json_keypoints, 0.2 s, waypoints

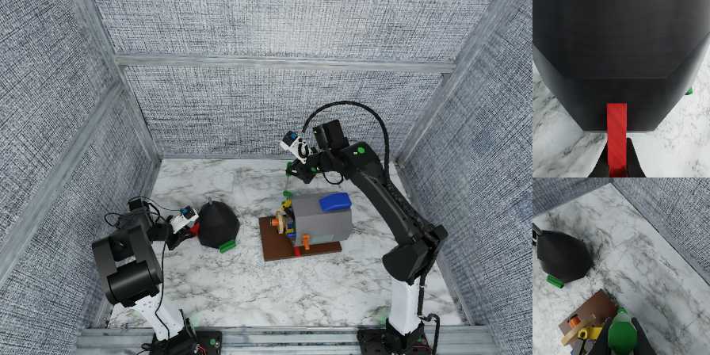R 432 -2 293, 41 58 -70, 82 -58 0, 17. L 330 334 62, 33 -62 -71, -87 -50 3, 11. Camera -92 98 900, 63 -3 -78, -1 -100 3
{"right": {"points": [383.0, -71.3, 377.8, 417.2, 8.8, 293.1, 447.7, -12.8, 293.2]}, "left": {"points": [290.3, 409.2, 147.5, 316.5, 326.8, 62.9, 343.2, 342.1, 61.8]}}

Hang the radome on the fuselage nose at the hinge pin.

{"right": {"points": [383.2, -71.4, 377.7, 422.4, 5.1, 293.0, 442.6, -9.2, 293.1]}, "left": {"points": [288.3, 408.3, 135.7, 318.3, 329.1, 50.0, 335.6, 339.2, 49.1]}}
